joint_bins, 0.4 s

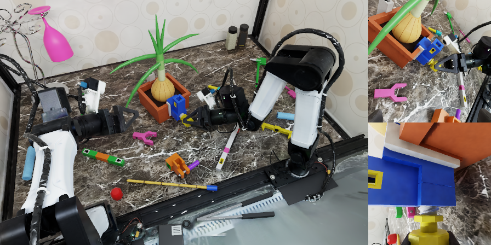R joints 31 106 22 58 -29 55, 280 -37 42, 42 83 -37, 17 -48 -86, 34. L joints 1 56 40 -33 54 6, 243 175 198, 40 -80 -45, -58 -60 55, 95. Camera -237 166 730, 59 -21 -78, -34 -94 0

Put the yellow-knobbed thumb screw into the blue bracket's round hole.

127 139 125 144 119 140 0 128 128 128 128 128 128 255
